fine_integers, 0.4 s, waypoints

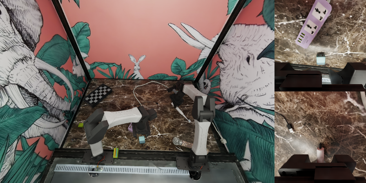R 419 -266 26, 9 15 -99, 54 -84 -8, 21. L 123 29 76, -1 0 -100, 18 -98 0, 63. Camera -134 48 852, 65 4 -76, 7 -100 1
41876,-26592,2598,-28969,-8469,-1896,2066,12319,2874,7583,31262,2824,-86,6319

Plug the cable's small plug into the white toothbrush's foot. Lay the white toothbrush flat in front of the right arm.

41484,-26624,1932,-28951,-8433,-1546,0,12347,2738,7584,31206,2741,-93,6440
